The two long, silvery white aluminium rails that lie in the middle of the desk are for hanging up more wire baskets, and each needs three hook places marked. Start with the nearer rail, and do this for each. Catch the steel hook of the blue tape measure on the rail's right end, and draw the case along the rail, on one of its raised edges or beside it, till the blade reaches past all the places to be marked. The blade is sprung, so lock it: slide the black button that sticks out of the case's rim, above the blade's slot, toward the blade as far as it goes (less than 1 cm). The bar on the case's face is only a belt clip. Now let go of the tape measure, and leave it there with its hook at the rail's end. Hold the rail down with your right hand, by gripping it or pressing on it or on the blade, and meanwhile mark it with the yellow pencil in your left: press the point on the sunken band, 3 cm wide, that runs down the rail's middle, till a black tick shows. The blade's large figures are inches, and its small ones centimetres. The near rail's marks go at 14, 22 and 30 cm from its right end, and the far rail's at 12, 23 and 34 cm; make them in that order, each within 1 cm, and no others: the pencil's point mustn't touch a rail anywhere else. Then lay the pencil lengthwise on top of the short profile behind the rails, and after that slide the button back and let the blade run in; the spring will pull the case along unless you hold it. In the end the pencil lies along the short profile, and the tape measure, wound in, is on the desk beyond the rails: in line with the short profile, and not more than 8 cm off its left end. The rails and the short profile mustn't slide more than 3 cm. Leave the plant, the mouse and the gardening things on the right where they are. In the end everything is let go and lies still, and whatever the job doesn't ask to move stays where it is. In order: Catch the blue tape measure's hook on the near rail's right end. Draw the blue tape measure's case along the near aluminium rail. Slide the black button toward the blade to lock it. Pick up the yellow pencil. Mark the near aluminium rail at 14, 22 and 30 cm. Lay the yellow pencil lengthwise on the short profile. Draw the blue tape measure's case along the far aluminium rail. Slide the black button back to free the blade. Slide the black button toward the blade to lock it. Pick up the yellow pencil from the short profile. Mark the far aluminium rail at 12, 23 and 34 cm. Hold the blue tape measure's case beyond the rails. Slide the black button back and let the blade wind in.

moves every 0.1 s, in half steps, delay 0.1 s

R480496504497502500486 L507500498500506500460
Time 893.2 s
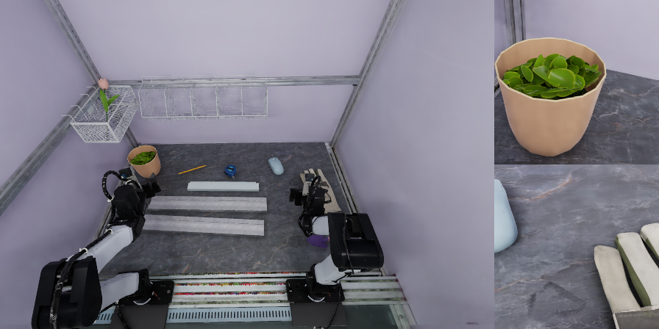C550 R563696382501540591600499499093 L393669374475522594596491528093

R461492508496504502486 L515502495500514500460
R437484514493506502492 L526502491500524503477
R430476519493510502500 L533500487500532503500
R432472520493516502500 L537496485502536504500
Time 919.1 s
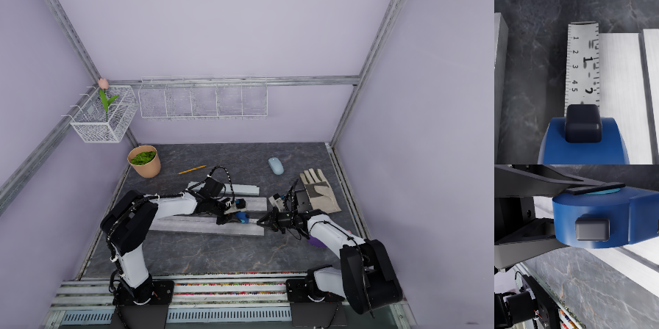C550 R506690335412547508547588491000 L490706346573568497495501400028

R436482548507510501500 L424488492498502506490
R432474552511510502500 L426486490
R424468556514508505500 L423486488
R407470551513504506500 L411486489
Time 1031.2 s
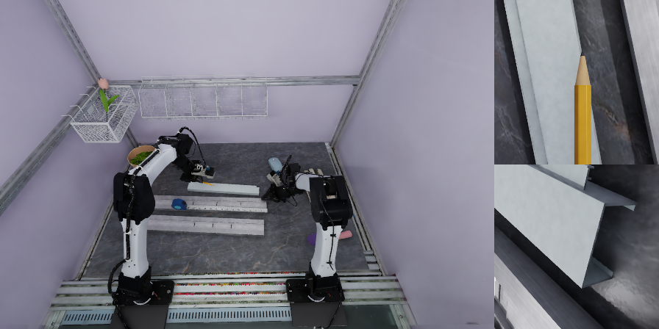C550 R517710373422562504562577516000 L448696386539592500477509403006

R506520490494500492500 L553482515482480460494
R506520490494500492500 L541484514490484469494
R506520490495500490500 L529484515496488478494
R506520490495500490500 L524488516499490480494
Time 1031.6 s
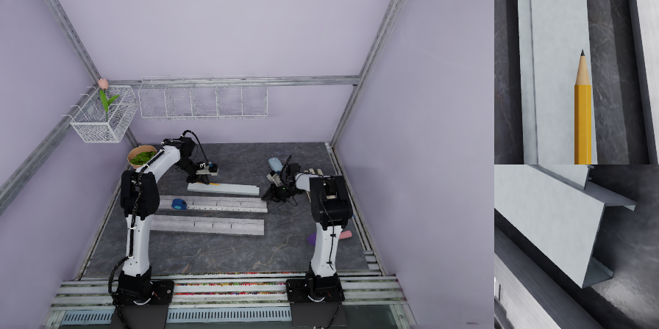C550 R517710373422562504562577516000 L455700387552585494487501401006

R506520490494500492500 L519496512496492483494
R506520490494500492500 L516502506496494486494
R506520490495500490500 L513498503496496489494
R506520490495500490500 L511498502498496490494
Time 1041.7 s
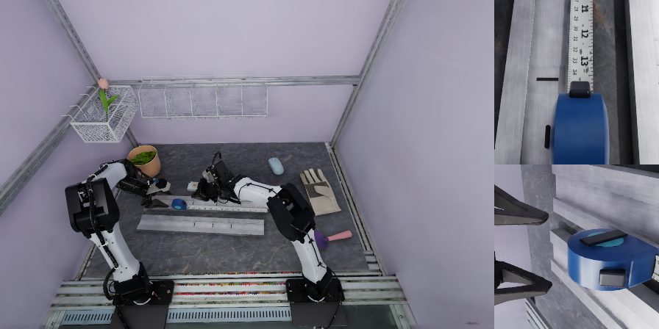C550 R442686362415553502553585499000 L418697361572569498497500400060

L523564510
L520562502
L517550499
L513536501
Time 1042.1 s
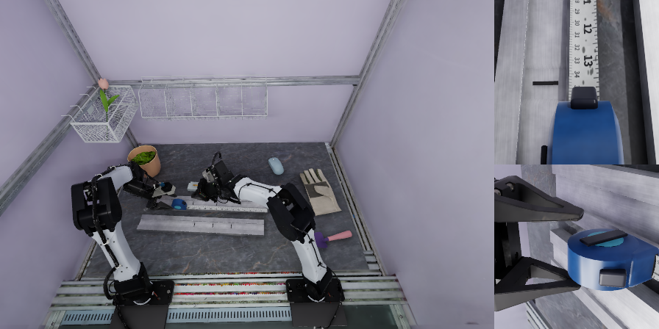C550 R442686361415553502553585499000 L420702362572569499496503400060

L511528499
L510526495494500498500
L512526492493500496500
L512526492493500496460
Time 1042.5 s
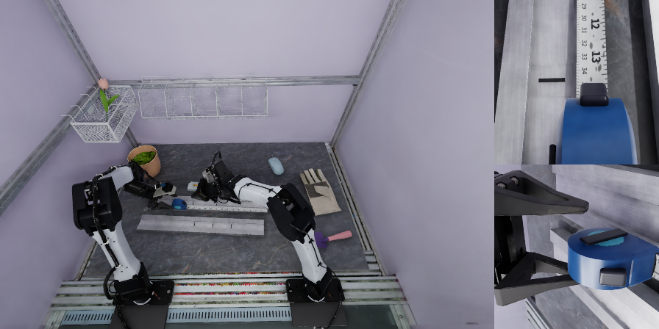C550 R442686361415553502553585499000 L420703363572570500496504400060

L509522492494500498460
L505514497496500499460
L501510498499500502472
L500510497499500502472
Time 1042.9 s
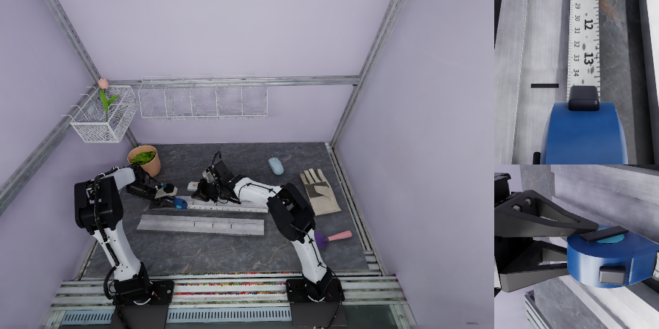C550 R442686361415553501553585499000 L421704362573568499497501400028

L500510497499502502472
L503504497
L505496497
L510468495500502500490
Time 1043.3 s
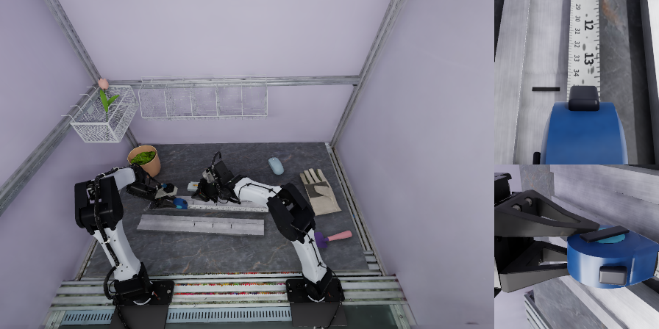C550 R442686361415553501553585499000 L422704362574567499497501400028

L515442495500502497490
L512426495500500494490
L508414497501500493490
L503418503504498493490
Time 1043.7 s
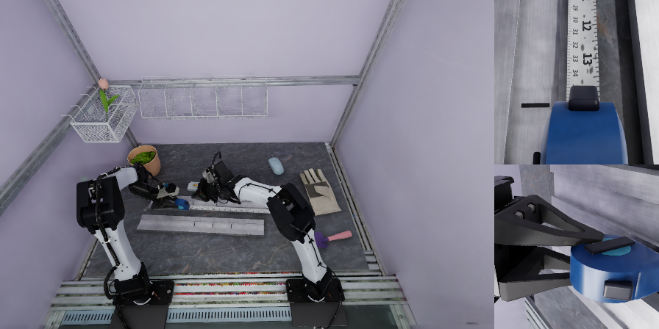C550 R442686361415553501553585499000 L424703361574567495495498400028

L503428503505498494490
L504436501507498495490
L503440503508498494490
L503442505510498495490
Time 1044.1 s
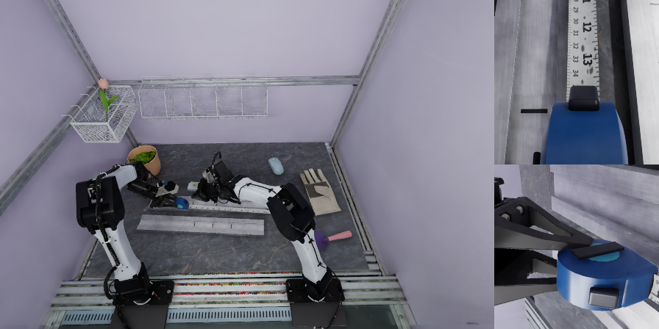C550 R442686361415553501553585499000 L424701361575566494495496400028

L502442507510498495490
L502448507510498495490
L502462504507498495490
L503484500
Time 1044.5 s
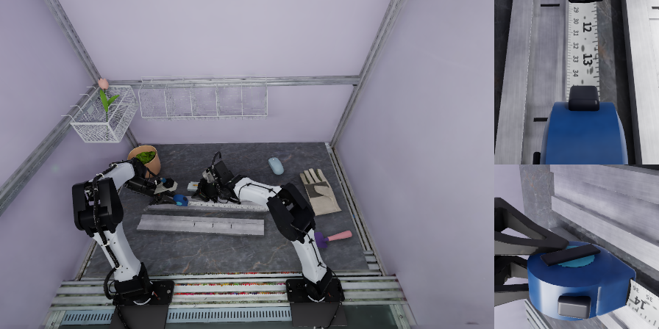C550 R442686361415553501553585499000 L424695362575566497496500400028

hold
L500504500
L499506502
L499506502
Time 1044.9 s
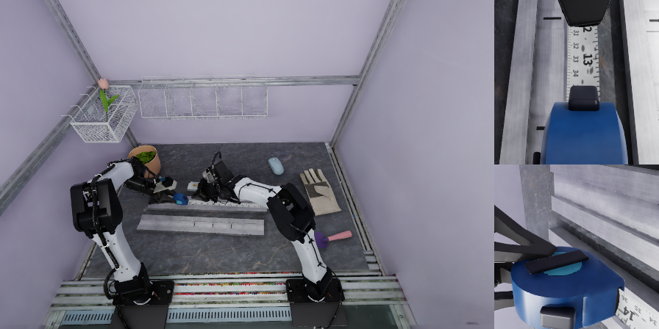C550 R442686361415553501553585499000 L425693361576565497496501400028

L499506502
L499506502
L500506500
L500506500
L500506500
L499504502
R493510502 L499504502
R485518502500502500500 L500504500
R475532502 L500504500
R466544505500506500500 L500504500
R472542510498508499500 L498504499
R484528515500508500500 L498504499
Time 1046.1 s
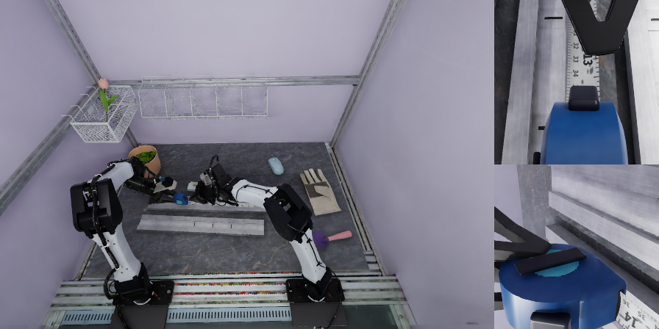C550 R439690359415553500553585499000 L425693362576565497496501400028

R491508519502508501500 L500504497
R493502520502506501500 L501504498
R495504517502506501500 L501504498
R495504517502506501500 L500504497
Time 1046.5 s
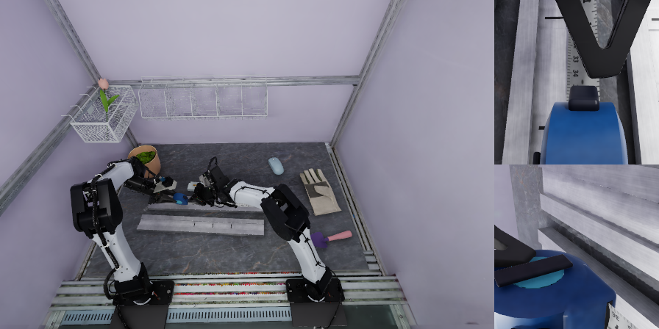C550 R438692359416554501554584499000 L425693362576565498496501400028

R494502516
R494500513
R486484509
R478466507
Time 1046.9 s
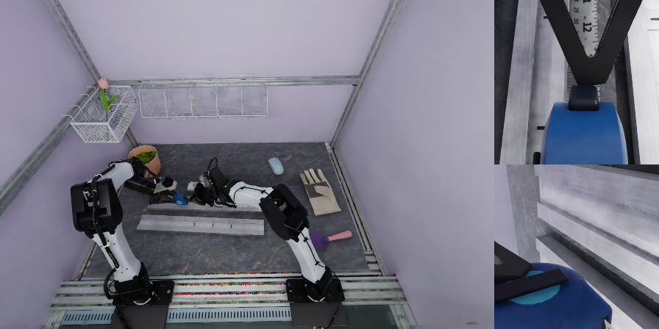C550 R438692361416554503554584498000 L425693361576565497496501400028

R473456503
R470454495
R473456492
R477460493503496505500
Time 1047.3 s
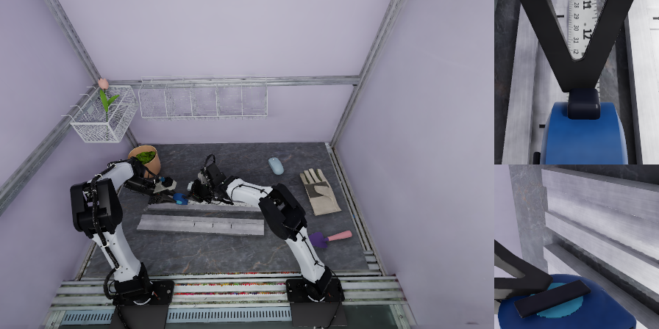C550 R435690363417556504556583495000 L424693362576565498497501400028

R481464491503496508500
R481464491503494508500
R481464491505494510500
R481464491505494510500
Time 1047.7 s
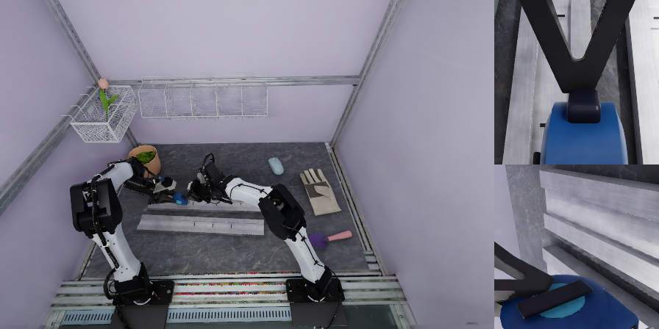C550 R435690363418557504557582494000 L424693362576565498497501400028

R481464491505494510500
R481464491505494510500
R485464492506494511500
R488466495506496511500
